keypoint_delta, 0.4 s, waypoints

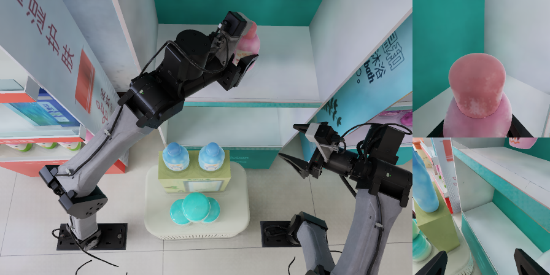R 223 632 220, -80 34 50, 51 -7 86, 79. L 96 503 385, 74 25 63, 65 -1 -76, 56. Camera 955, 3 94 34, 100 -3 0

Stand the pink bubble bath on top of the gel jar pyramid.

R506507497494476496486492491 L500501500485499517515499482
